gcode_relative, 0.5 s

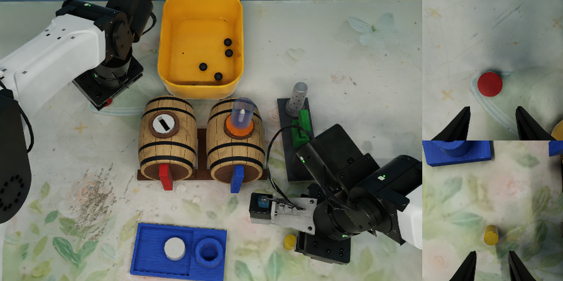R 195 -135 57, 4 26 -96, 98 -18 -1, 37. L 471 200 58, 28 27 -92, 72 -69 1, 54. Camera 11 4 730, 46 0 -89, 0 -100 0

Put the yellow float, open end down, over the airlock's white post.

T1 G91 G1 X0.0 Y0.0 Z0.0 A0.0 B0.0 C0.0 S36.8
T2 G91 G1 X0.0 Y0.7 Z0.0 A0.0 B-0.3 C0.1 S54.5
